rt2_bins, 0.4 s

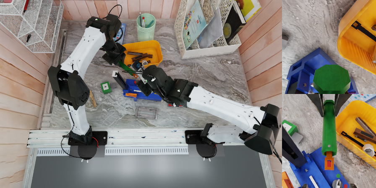R 254 24 190, 56 50 -66, 72 -69 10, 43. L 359 127 140, -8 -21 -97, 72 -69 9, 24. Camera -18 20 808, 30 1 -95, -1 -100 -1

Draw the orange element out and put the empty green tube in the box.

0 138 136 118 125 130 128 129 128 128 128 128 128 128 220
